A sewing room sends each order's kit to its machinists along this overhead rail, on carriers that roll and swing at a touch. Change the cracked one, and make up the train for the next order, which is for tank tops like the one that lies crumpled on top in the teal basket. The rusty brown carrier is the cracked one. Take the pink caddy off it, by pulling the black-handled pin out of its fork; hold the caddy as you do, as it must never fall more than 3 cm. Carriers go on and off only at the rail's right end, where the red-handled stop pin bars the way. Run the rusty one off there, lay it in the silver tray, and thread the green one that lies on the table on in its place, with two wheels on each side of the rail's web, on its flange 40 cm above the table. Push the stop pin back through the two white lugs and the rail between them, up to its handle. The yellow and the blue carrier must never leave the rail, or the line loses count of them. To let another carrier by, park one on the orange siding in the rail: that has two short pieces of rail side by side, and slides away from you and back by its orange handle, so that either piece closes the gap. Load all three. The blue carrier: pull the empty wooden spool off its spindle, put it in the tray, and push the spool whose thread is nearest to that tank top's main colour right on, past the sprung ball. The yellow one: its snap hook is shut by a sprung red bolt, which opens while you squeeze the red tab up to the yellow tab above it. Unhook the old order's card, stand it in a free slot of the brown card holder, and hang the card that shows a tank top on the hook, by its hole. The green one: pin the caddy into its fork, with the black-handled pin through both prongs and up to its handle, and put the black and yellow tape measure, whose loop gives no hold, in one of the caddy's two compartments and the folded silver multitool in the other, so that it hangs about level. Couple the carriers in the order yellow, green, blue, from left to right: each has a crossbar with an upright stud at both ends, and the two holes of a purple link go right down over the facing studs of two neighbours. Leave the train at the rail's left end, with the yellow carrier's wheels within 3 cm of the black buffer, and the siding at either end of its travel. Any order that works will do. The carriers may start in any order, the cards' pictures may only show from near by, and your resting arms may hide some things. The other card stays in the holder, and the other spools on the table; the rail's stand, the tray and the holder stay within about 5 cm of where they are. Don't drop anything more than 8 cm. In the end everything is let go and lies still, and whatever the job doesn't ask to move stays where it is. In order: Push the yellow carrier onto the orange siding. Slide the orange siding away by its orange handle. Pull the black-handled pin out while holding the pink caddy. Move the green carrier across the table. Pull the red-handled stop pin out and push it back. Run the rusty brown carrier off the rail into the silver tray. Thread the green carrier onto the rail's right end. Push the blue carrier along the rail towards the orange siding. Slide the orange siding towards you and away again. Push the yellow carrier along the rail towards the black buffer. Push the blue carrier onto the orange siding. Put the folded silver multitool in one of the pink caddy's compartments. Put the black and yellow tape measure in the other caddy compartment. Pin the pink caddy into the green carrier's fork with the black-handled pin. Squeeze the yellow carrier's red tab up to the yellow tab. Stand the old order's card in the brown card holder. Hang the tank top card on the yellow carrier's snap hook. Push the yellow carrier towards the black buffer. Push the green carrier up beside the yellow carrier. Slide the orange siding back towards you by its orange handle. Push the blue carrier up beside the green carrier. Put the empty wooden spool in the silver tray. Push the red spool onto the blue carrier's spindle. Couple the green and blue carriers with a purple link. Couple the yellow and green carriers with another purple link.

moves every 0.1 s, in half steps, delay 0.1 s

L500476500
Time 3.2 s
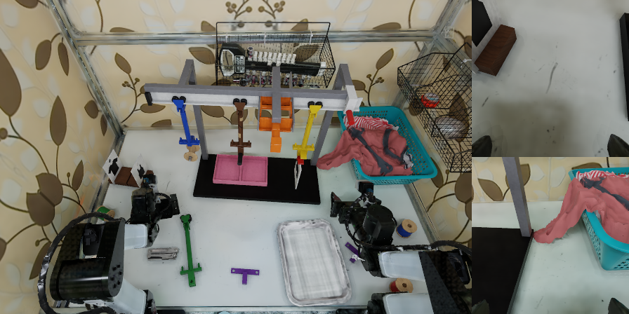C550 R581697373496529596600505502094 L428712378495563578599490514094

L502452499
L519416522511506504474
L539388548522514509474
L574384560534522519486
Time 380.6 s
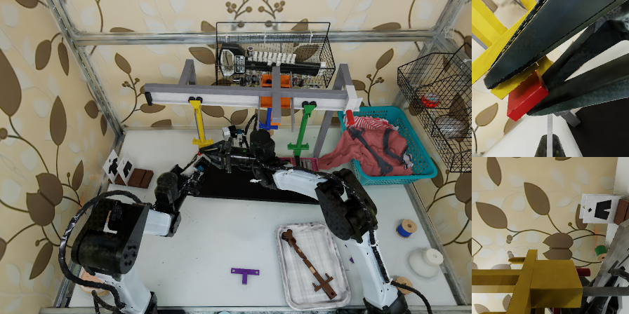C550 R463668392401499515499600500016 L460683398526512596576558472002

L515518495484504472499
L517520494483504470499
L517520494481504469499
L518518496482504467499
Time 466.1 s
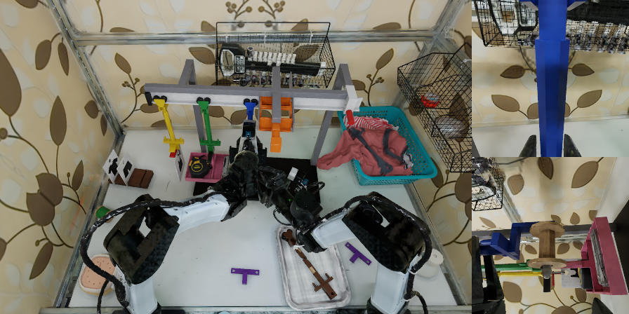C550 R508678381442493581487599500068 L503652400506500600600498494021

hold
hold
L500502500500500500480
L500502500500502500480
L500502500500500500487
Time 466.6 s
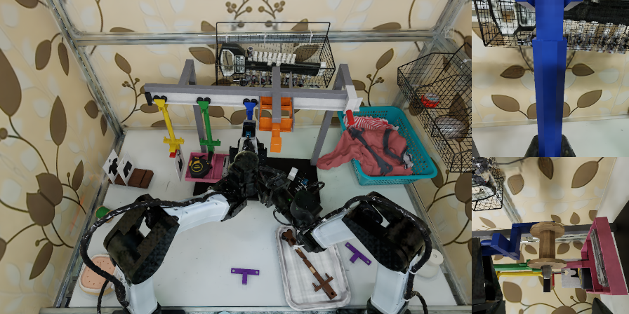C550 R508678381442492581487599500068 L503652400506500600600498494014

L500502500500500500487
L500502500500500500487
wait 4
R499498503
R496498506
R492498511
R489498514
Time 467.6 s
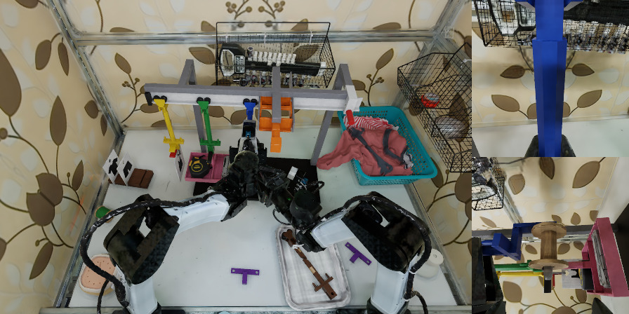C550 R508677382442492581487599501068 L503652400506500600600498494014

R485500520501502497500
R483504524
R482510527
R482514527497500495500
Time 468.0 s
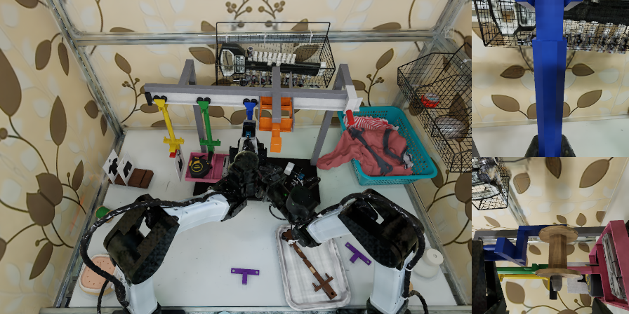C550 R504675386442489581486599504068 L503652400506500600600498494014

R482514527497500495500
R483514528497500493500
R484514526495500494500
R486514522495500494500
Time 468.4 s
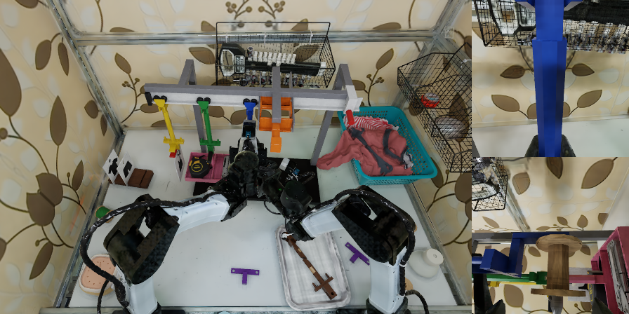C550 R501674390443488581486599505068 L503652400506500600600498494014

R490516516494500496500
R493520512494500496500
R497520508494500496500
R498518505494500496500
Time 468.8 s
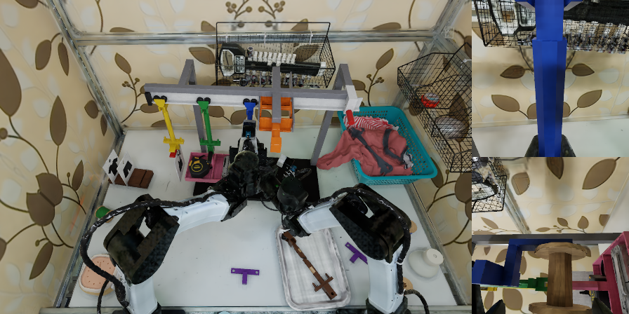C550 R500675392443488581487599505068 L503652400506500600600498494014

R500516504495500498500
R501512502495500498500
R501512502495500498500
R501512502
R501510502
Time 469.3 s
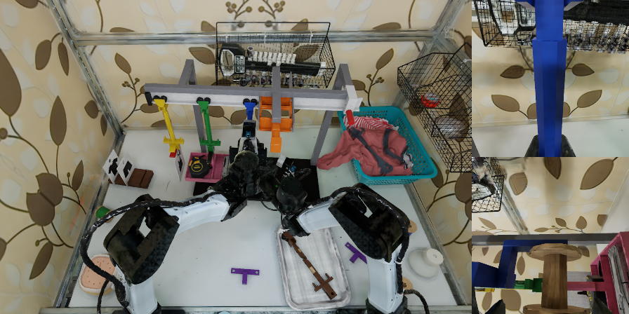C550 R500676392443490581487599504068 L503652400506500600600498494014

R501508502
R500504500
hold
hold
